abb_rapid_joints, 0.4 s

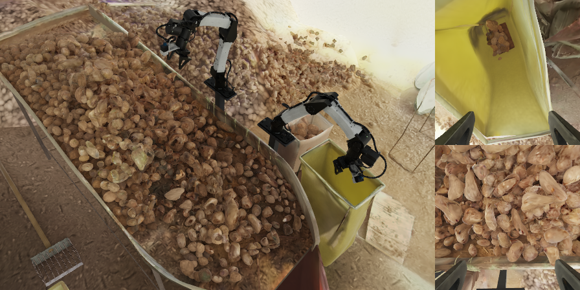R joints -13 76 98 -83 -6 -10, 275 -276 312, 48 -1 -87, -2 -100 0, 94. L joints 96 127 100 -66 0 31, -42 641 35, 0 -4 -100, 91 -42 2, 83. Camera 1114 997 1516, -42 -47 -78, -75 66 0
T_ROB_R: MoveAbsJ [-13.5,76.5,98.4,-83.5,-6.2,-10.4], vmax, fine, tool0;
T_ROB_R: g_MoveTo 94.0;
T_ROB_L: MoveAbsJ [95.6,126.6,100.0,-65.9,-0.5,30.6], vmax, fine, tool0;
T_ROB_L: g_MoveTo 82.6;

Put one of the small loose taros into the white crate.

T_ROB_L: MoveAbsJ [78.9,113.7,98.6,-76.9,1.3,36.2], vmax, fine, tool0;
T_ROB_L: g_MoveTo 79.5;
